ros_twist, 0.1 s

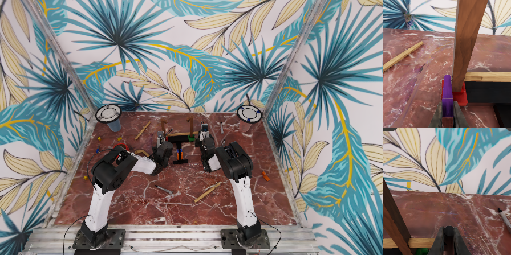R 530 -139 82, 99 11 -12, 11 -99 1, 13. L 470 87 47, 91 12 -40, 13 -99 -1, 13. Camera -110 -60 911, 63 -2 -78, 0 -100 2

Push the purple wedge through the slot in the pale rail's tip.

right_twist: {linear: {x: 0.000, y: 0.000, z: 0.000}, angular: {x: 0.00, y: 0.00, z: 0.00}}
right_gripper: {position: 0.000}
left_twist: {linear: {x: 0.000, y: 0.000, z: 0.000}, angular: {x: 0.00, y: 0.00, z: 0.00}}
left_gripper: {position: 0.000}
